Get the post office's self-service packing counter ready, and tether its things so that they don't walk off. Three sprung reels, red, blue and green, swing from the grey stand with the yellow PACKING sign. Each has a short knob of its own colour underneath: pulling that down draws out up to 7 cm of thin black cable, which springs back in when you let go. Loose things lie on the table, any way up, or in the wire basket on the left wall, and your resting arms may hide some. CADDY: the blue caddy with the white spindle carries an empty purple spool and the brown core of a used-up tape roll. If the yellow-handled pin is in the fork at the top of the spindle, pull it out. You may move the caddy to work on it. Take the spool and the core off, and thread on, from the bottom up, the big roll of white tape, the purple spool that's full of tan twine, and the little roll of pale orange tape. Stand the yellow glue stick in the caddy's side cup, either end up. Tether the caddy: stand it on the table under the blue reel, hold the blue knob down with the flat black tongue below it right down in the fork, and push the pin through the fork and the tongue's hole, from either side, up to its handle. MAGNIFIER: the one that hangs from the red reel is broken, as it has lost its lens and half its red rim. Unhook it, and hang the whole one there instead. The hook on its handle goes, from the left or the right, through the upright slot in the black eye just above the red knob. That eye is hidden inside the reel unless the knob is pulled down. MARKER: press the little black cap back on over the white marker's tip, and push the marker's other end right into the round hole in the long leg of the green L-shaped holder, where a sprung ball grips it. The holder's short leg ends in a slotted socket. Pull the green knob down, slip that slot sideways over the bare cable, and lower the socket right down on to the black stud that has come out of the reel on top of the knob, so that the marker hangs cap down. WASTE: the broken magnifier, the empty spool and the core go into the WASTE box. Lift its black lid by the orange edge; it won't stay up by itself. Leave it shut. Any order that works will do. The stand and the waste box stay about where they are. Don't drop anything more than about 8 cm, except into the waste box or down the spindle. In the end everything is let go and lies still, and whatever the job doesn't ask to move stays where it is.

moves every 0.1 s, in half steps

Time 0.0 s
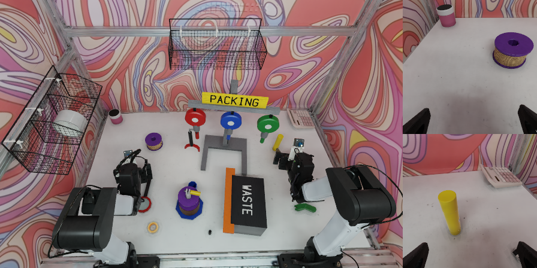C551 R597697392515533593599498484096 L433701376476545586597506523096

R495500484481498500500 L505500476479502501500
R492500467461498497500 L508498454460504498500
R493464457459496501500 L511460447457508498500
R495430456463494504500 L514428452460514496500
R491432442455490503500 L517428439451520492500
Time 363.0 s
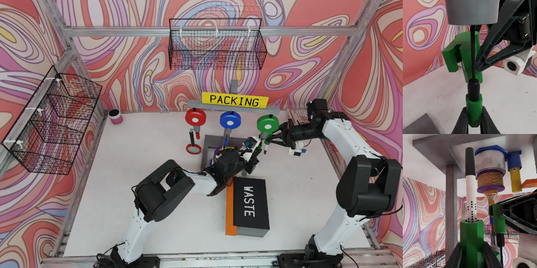C551 R566668387421556524470497405023 L560677380578510562562501422013

R495496499
R494496497
R490494494
R492492495
R496490498
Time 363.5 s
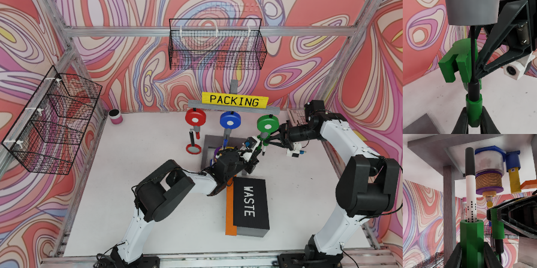C551 R565669386420556522470495405023 L560677380578510562562501422013

R501486497506500499490
R502486499506500499490
R497486495506500499490
R493484492506502499490
R490486492
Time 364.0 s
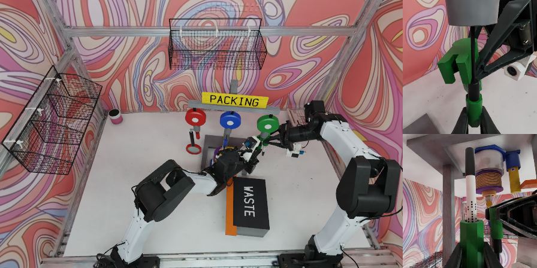C551 R564669386420556523470497405023 L560677380578509562562501422013

R491488493
R495492496
R499494498
R502494499
R502494499
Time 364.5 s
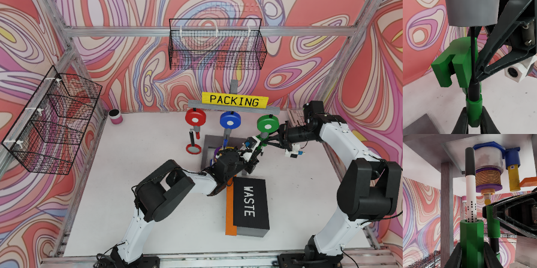C551 R563668385420555524470497405023 L560677380578509562562501422013

R502494499
R502494499
R502494499
R502496499
hold
R503504501
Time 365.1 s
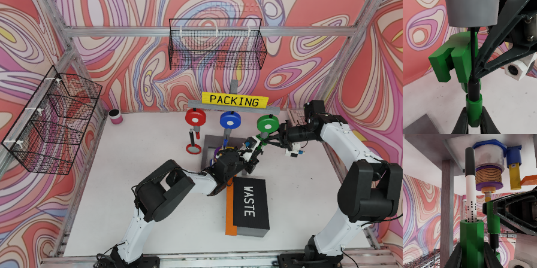C551 R563667385420555525469499405023 L560677380578509562562501422013

R503504501
R503504501
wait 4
R500508500
R501514502
R501520502499500498490
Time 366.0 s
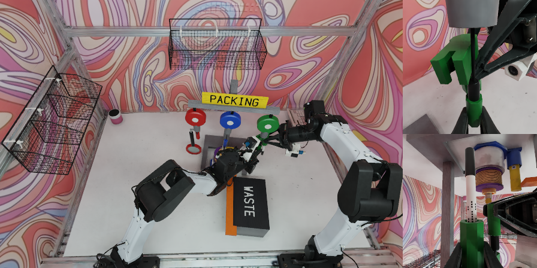C551 R563668385421556525469499405023 L560677380578509562562501422013

R502526503
R502530503
R504532502
R504534500
R503536498495500499490
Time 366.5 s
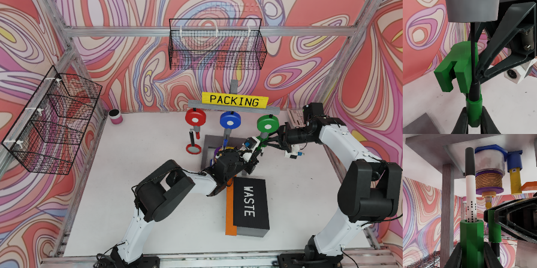C551 R563670385421555525469499405023 L560678380578510562562501422014

R506532499 L501496502
R506528499494502497490 L501492502
R506528499494502497490 L503492501
R506528499494502497490 L503492501
R506528499494502497490 L501492502
R506528499495502496490 L502492503
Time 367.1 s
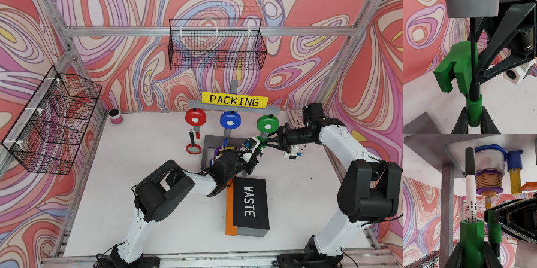C551 R563670385420555525469499405023 L560678380578510562562501422014

R507528500494502494490 L502492503
R509526499494502494490 L503490501
R508522498492502495490 L503488501
R506520499494500497490 L503488501
R504520500495500496490 L502488503
R503518501 L502488503
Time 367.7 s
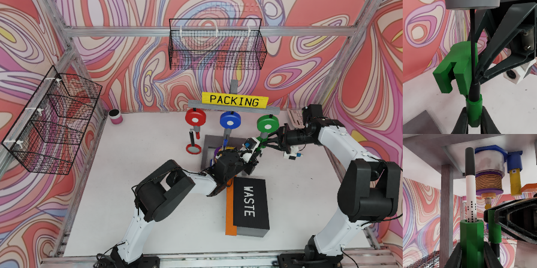C551 R563671385420554525469499405023 L560679380578511562562501422014

R503516501 L501486502
R504516500 L503486501
R504516500 L503486501
R504516500 L502486503
R503514501 L502486503
R505518501497502495490 L502478503503500494490
R508520502498502492490 L503470501507500491490
R508520502498502492490 L503468501507500491490
R508522502497502490490 L503468501507500491490
R508522502497502490490 L502468503507500491490
R508522502497502490490 L502468503507500491490
R507518500496502493490 L501476502505500492490
R505516501497500495490 L501484502502500496490
R504514500 L501486502
R504514500 L503488501
R504514500 L503486501
R504514500 L501486502
R504514500 L501486502
R504514500 L501486502
R504514500 L501486502
R504514500 L501486502
R504514500 L501486502
R504514500 L503488501
R499494494495500496490 L501488502
R494474490495498496490 L501488502
R493466488494498497490 L501488502
R492462486494498497490 L501494497
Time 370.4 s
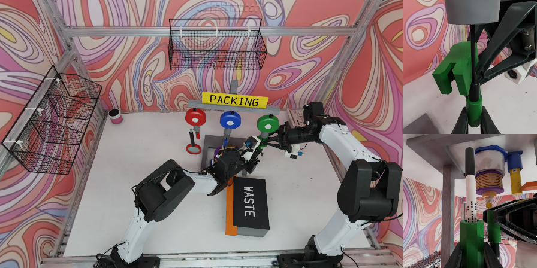C551 R563670385421556525469499405023 L560677380578510562562501422013

R497470490497496499490 L498502497
R504472495 L495506496
R509474504502496503490 L495508496
R513474511505498504490 L495510496
R516480511505500504490 L495510496
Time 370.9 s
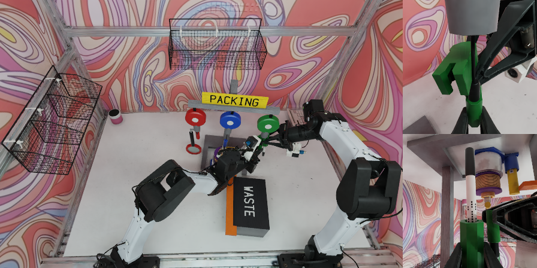C551 R564669385422559523470497405023 L561676380578509562562500421013

R520484514503502505490 L495510496
R520484514505502504490 L495510496
R517482513 L496508498
R513480511505502501490 L496506498
R512476512508502502490
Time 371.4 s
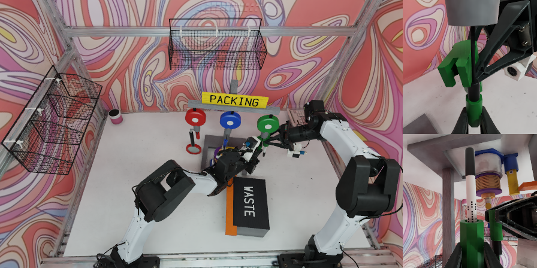C551 R565670386422558522470495405023 L560677380578509562562500421013

R512476512508502502490
R512476512508502502490
R508478509506502503490
R501482506506500503490 L500504500
R493484504505498504490 L500508500
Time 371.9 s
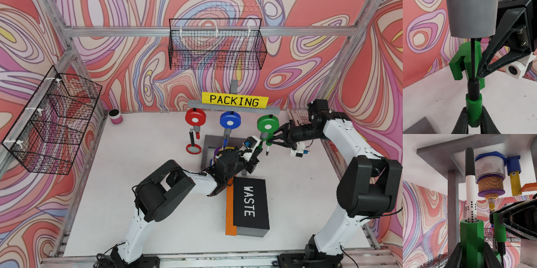C551 R568669386423559524467496406023 L560676380578507562562500422013

R488484503503496505490 L499514498497502506490
R488482503503496505490 L499516498495502508490
R489484502503498505490 L499518498495500508490
R492490498503498505490 L501518497495500508490
R492492498501498506490 L499518498494500506490
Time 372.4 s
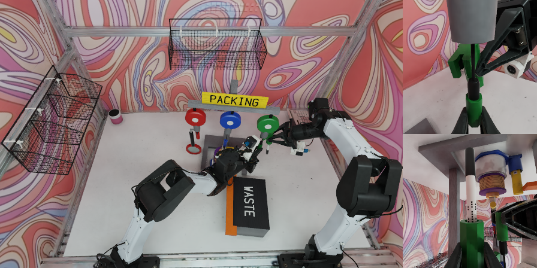C551 R568668387423559524468497405023 L560675380578506562562500422013

R492492498 L498518501494500506490
R495494499 L498520501494500506490
R496496498 L500520500494500506490
L500520500494500506490
L500520500494500506490
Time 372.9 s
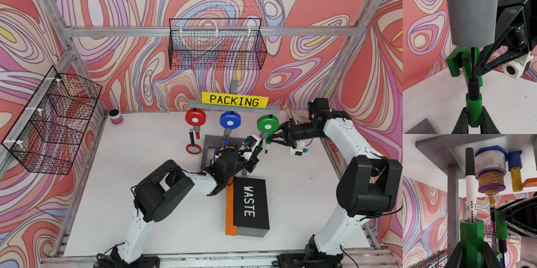C551 R567667387421557524468497405023 L560674380578506562562501422013

L500520500496500505490
L500520500496500505490
L500520500496500505490
L500520500496500505490
L500518500496500505490
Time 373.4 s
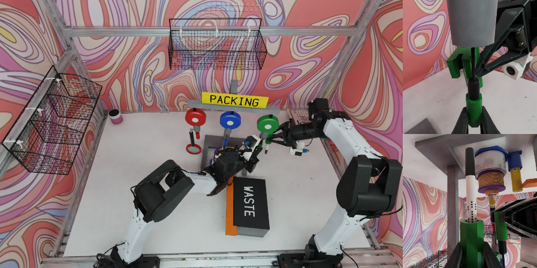C551 R567667387421557524469497405023 L560674380578506562562501422013

L500518500496500505490
L500518500496500505490
L500518500
L500516500
L500514500
L502512499
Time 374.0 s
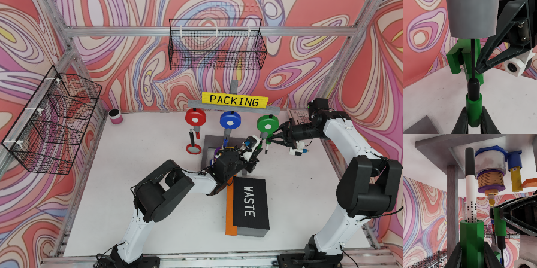C551 R567667387421557524469497405023 L560676380578509562562501422014

L502508499
L500504500
hold
hold
R492500498
R484500496500498504490
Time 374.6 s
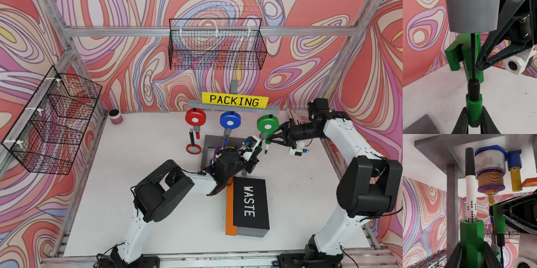C551 R567667387421557524469497405023 L560676380578509562562501422013

R485500497
R490498499
R492496498
R497496499
hold
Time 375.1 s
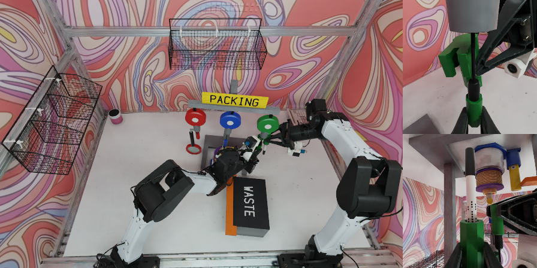C551 R565667386421556524469496405023 L560676380578510562562501422014

hold
hold
hold
R497500499
R494500497
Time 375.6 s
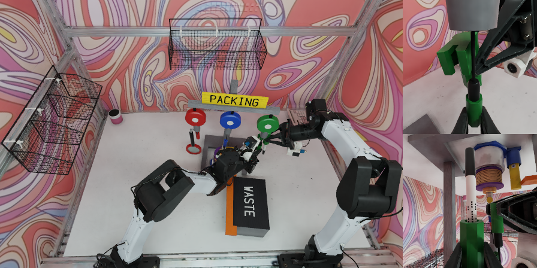C551 R565667386420555524469497405023 L560677380578509562562501422014

R495500496
R496500498
hold
hold
R495502499
R491500496
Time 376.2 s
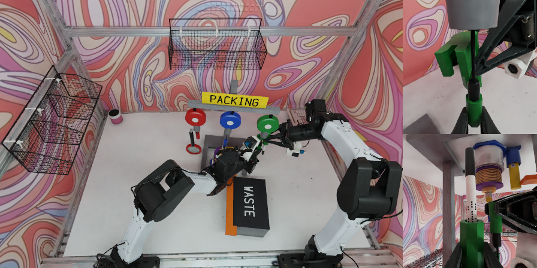C551 R564667386420555524469496405023 L560677380578510562562501422014

R490500494
R490500494
R495500496
R498502497
hold
